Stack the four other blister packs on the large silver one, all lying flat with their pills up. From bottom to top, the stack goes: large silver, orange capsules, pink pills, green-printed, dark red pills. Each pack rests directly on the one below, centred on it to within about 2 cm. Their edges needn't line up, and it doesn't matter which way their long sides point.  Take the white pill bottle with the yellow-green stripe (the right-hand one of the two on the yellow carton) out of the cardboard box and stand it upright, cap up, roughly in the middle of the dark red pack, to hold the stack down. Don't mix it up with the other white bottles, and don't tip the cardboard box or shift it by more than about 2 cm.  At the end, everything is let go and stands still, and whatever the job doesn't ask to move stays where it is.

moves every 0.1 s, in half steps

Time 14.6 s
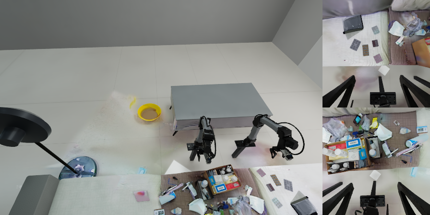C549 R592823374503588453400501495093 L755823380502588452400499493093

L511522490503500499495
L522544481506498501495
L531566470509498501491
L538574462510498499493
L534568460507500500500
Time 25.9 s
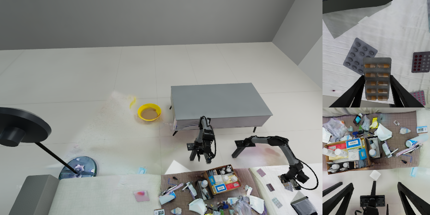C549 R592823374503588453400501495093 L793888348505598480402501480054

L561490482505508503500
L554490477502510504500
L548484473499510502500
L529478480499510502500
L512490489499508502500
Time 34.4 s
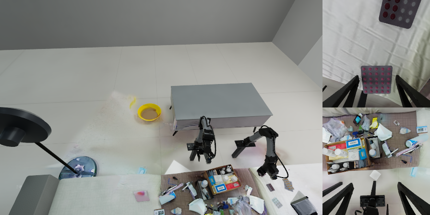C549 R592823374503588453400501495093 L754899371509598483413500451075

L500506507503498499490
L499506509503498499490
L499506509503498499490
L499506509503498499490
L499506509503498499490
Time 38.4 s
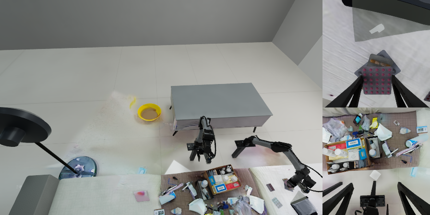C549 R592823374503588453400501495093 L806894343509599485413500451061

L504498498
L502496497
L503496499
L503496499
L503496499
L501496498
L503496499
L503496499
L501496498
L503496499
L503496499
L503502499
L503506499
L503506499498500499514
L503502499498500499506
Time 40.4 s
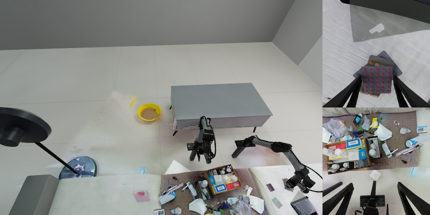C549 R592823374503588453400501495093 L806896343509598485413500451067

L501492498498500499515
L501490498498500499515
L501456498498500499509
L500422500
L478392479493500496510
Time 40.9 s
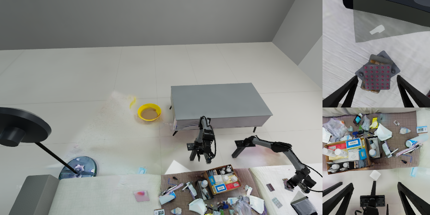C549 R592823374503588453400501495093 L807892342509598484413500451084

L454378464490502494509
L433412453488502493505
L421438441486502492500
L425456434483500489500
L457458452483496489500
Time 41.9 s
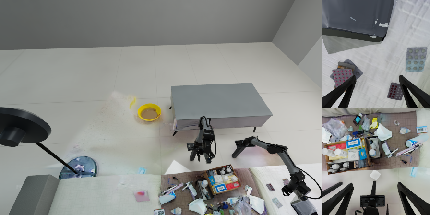C549 R592823374503588453400501495093 L784887325512596476410500456091

L449502442488496493500
L444498434486494492500
L463490446488494493500
L454486445486496492500
L448486444488496493500
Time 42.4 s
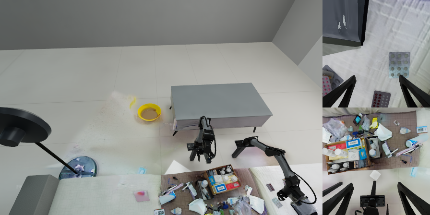C549 R592823374503588453400501495093 L773890316514595472410500457091

L443488441486496492500
L439504438485496493500
L439522447488496493500
L460516458488494493500
L483524475492494495500
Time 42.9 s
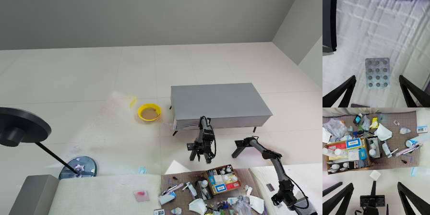C549 R592823374503588453400501495093 L761896308515594468409501458091

L496526488494494494500
L502532497496494495500
L503530499499494494500
L502532501499496494500
L501540510503496495500
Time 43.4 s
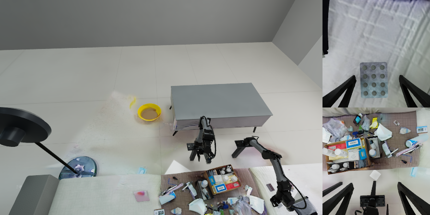C549 R592823374503588453400501495093 L761899306516592464410500457091

L499542513507496497500
L504524512506496499500
L508508514506498501500
L508508514506498501500
L508508514506498501500
L508508514504496500500
L508508514506496499500
L508508514506498499500
L508508514506498501500
L508508514506498501500
L508508514506498501500
L509508513
L509508513
L509508513
L509508513
L509508513
L509508513
L509508513
L507508511
L509508513
L507508511
L509510513
L507510511504496500495
L509510513504496500495
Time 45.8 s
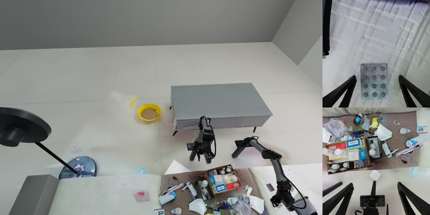C549 R592823374503588453400501495093 L761899305517591463410500457089

L507510511504498500490
L503510511504498500490
L503510511504498500490
L498510511504498500490
L498510511504500500490
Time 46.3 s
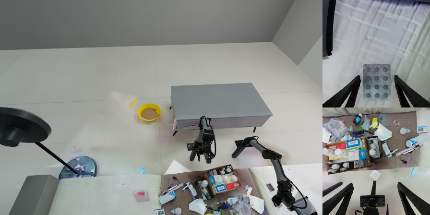C549 R592823374503588453400501495093 L762899305518591463410500456072

L496508510504500500490
L495510511504500500490
L494510510504500500490
L494510510504500500490
L493510512506500501490
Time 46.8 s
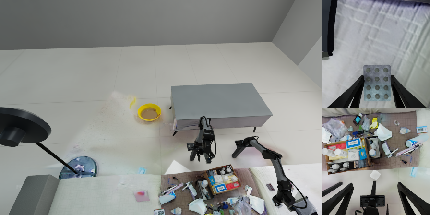C549 R592823374503588453400501495093 L763899305518591463410500456056

L493510512506500501490
L493510512506500501495
L493510512506500501495
L493486512507500500495
L493462512507500500505
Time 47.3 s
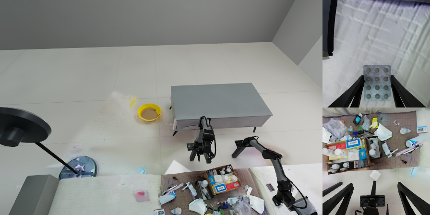C549 R592823374503588453400501495093 L763899306518592465410500456056

L504430519
L517402518
L542406524494500499500
L561412534489500498500
L568414535486502496500
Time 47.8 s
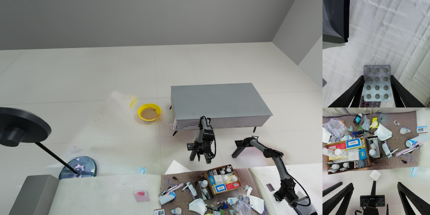C549 R592823374503588453400501495093 L768896317515596476411503454056

L571408526480504494500
L568408512474506493500
L565416510474508493500
L566420511474508493500
L571422511475506491500
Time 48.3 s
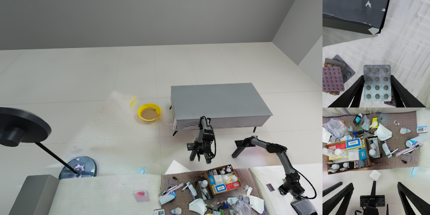C549 R592823374503588453400501495093 L781893327515596477412502453056

L569422510475506491500
L571420511475508491500
L571422514476508490500
L570422513476508490500
L570430516476508490500
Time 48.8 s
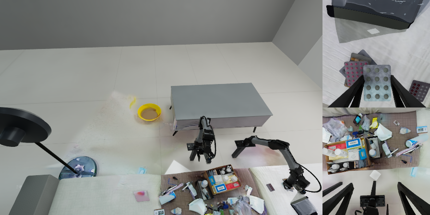C549 R592823374503588453400501495093 L796891339513596476412500452056

L568436512477508488500
L563440509477508488500
L546440494478508486500
L531450481478508486500
L520456472478508486500
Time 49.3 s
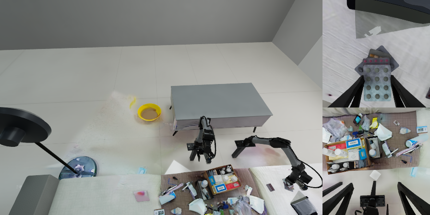C549 R592823374503588453400501495093 L804893346513596475412500453056

L518460471477508488500
L521460471480506487500
L523458472480504487500
L520460475481504488500
L516464475483504489500
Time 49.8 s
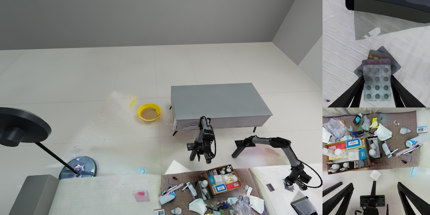C549 R592823374503588453400501495093 L805895346513595472411499455056

L515470476485504490500
L512476477485502490500
L511480479486502492500
L509480482488502493500
L509478482488502493500
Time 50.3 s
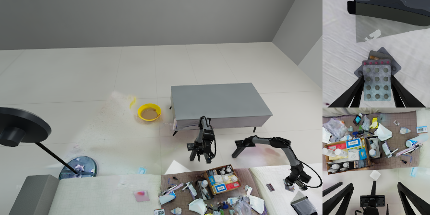C549 R592823374503588453400501495093 L806895345515594470411500455056

L508478484490502494500
L507478485490502494500
L507478485492502495500
L506478487492502495500
L506478487492502495500
L506478487492502495500
L506478487492502495500
L506478487492502495500
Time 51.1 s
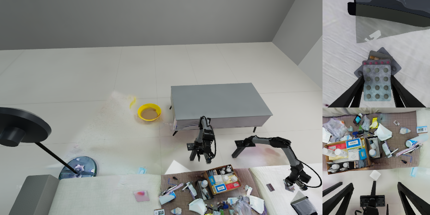C549 R592823374503588453400501495093 L806895344515594469411499455056

L506478487492502495500
L506478487492502495500
L505478489493502496500
L505478489493502496500
L505478489493502496500
L505480489495502497500
L504478490495500497500
L504478490495500497500
L504478490495500497500
L504478490495500497500
L504478490495500497500
L504480490495500497500
L506476487495500497500
L506472483495500497500
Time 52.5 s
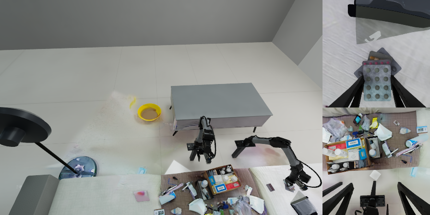C549 R592823374503588453400501495093 L806895344515594468410500455056

L508474479495500497500
L509478475495500497500
L506486480497500498514
L501496487498500499506
L498504492
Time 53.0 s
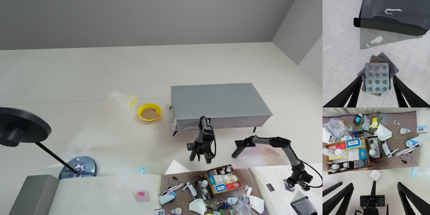C549 R592823374503588453400501495093 L808891342517592466410500455064

L499506494
L499506494
L498506492
L497506493
L499504494500500500515
L499502494500500500515
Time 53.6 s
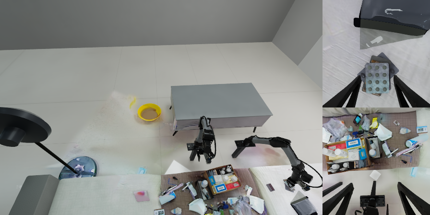C549 R592823374503588453400501495093 L808891342517592466410500455072

L498460492498500499509
L498420492
L468400487499504497509
L437396484502508497509
L411442499511510502505
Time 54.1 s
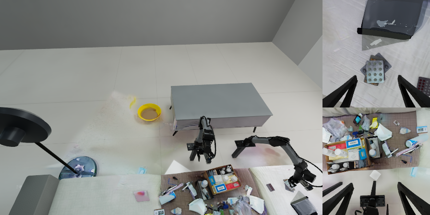C549 R592823374503588453400501495093 L806881341517592465410500457085

L402484505517510503500
L411520517520506506500
L438528523518500504500
L438524520515500502500
L434512508512502500500
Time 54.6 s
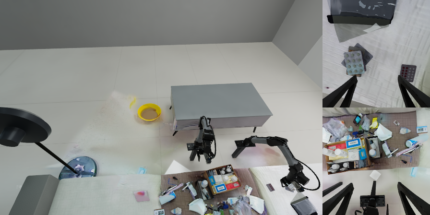C549 R592823374503588453400501495093 L787883341510596474406500465086

L422510503510502499500
L430504499506504499500
L431508501507502500500
L432510502507502500500
L428514502510502499500
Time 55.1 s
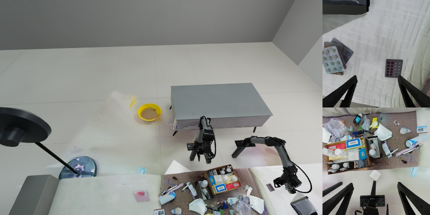C549 R592823374503588453400501495093 L772887340507597479405500470086

L431536501512504500500
L436554500514504500500
L450572504516502501500
L470568507514498500500
L485574502510498499500
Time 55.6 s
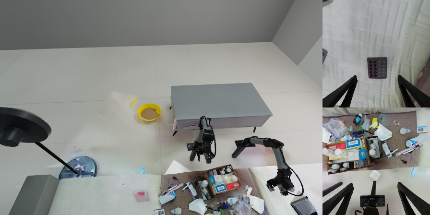C549 R592823374503588453400501495093 L760893340504598483403500475086

L493568496
L496560488502500497500
L498560492
L499556497
L497548501
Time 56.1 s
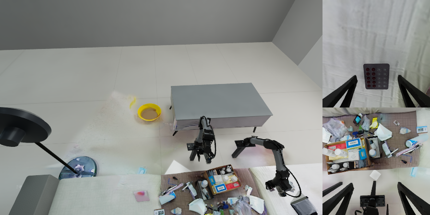C549 R592823374503588453400501495093 L760899338504598482403500475086

L503524499501498498500
L507506497
L507506497
L501508498
L502508497
L502506497
L502508497
L502508497
L502506497
L502506497
L502506497
L502506497
L502506497
L502506497
L502506497
L502508497
L502508497
L502508497500500500495
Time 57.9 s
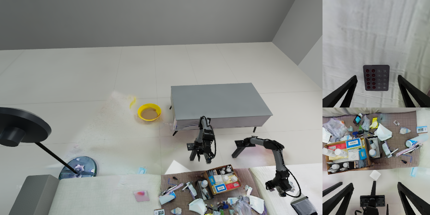C549 R592823374503588453400501495093 L761899338504598482403500475085

L502508497500500500495
L501508498500500500490
L503508499501498498490
L503508499501498498490
L503508499501498498490
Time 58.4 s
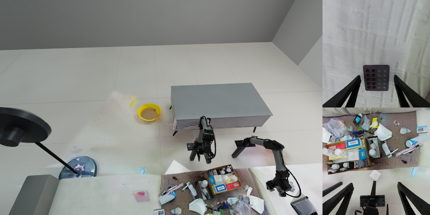C549 R592823374503588453400501495093 L761899338504598482403500475070

L503508499501500498490
L501508498501500498490
L501508498501500498490
L503508499501498498490
L501510498501498498490
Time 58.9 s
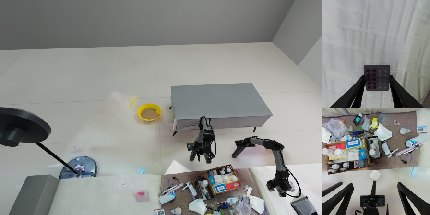C549 R592823374503588453400501495093 L761899338504598482403500475051

L501508498501500498490
L503508499501500498495
L503508499501500498495
L501486498501500498495
L502462501501498498505
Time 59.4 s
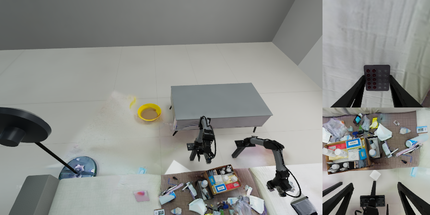C549 R592823374503588453400501495093 L761898338504598482403500475051

L513428499
L522400502
L550408507
L574426518
L580452527
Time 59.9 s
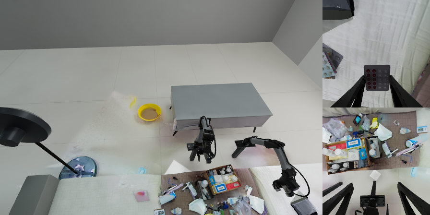C549 R592823374503588453400501495093 L769886336506598480404500473051

L583470526
L577476520503506502500
L574484513503508502500
L577498513505508503500
L575514516507508504500
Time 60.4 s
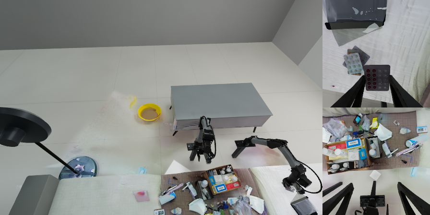C549 R592823374503588453400501495093 L788879338508597478404502471051

L571520519508508505500
L572524517508508505500
L570522513507508504500
L561524512506508506500
L535524512506506506500
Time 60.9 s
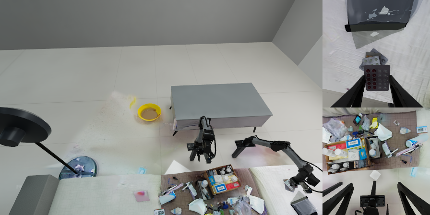C549 R592823374503588453400501495093 L804880341508598480404502472051

L515536510506506506500
L504544505506506506500
L502550501506506506500
L502556504506504506500
L504554505504502505500
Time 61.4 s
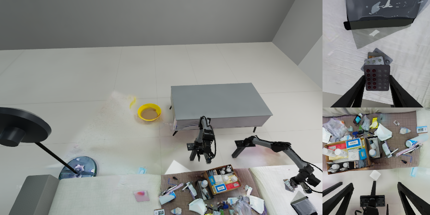C549 R592823374503588453400501495093 L806884342507598481404501474051

L504542505
L503538502
L503536499
L500542500
L499542502502502504500
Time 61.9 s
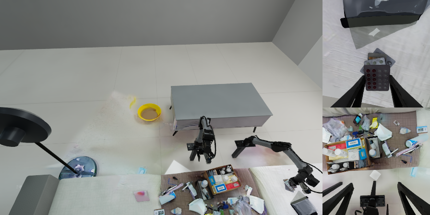C549 R592823374503588453400501495093 L807887342507598481404502474051

L499538502502502504500
L499532502502502504500
L499528502502502504500
L498528503504502505500
L498528503504502505500
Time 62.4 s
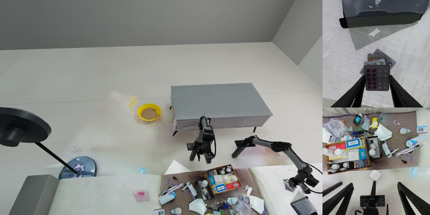C549 R592823374503588453400501495093 L807888341507598481404502474051

L497528505504502505500
L497528505503502507500
L498526503503502507500
L498526503504502505500
L498526503504502505500
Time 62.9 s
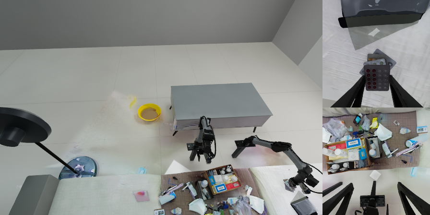C549 R592823374503588453400501495093 L807889342506598481403501474051

L498524503
L498524503
L498524503
L498524503
L496524502
L498522503
L498522503
L498524503
L498524503
L498522503
L498522503
L496530507
L495538508
L494544510
L495542508
L498530503
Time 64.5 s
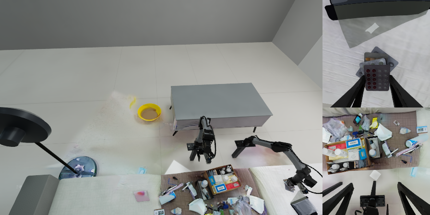C549 R592823374503588453400501495093 L806893343505598483403501474051

L500524500
L500518500499500502514
L500516500499500502506
L499514502
L498512503
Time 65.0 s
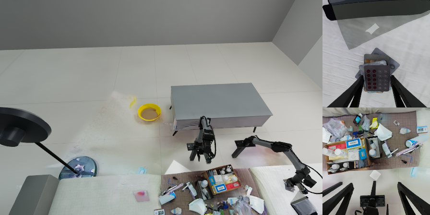C549 R592823374503588453400501495093 L806894343506598482403501474057

L498512503
L498512503
L498510503
L498508503501500503516
L498506503501500503516
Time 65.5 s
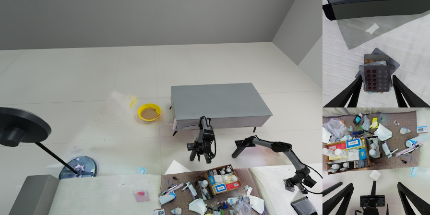C549 R592823374503588453400501495093 L806895343506598482403501474068

L498482503501500503508
L498458503
L492418502496502502500
L486390503494504501500
L444384510492506502495
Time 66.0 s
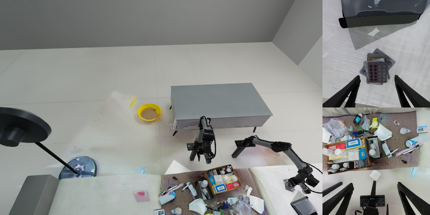C549 R592823374503588453400501495093 L806886342506598481403501474071

L409376514487508501495
L390392514485508502493
L386416504485508502500
L398446500486506503500
L433474498491502504500
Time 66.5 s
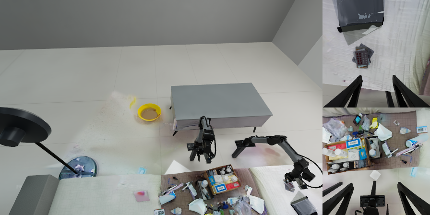C549 R592823374503588453400501495093 L787869344505596474402500481064

L437474498489500503500
L432464495487500501500
L420450499484500499500
L433450494484502499500
L432450495484500499500
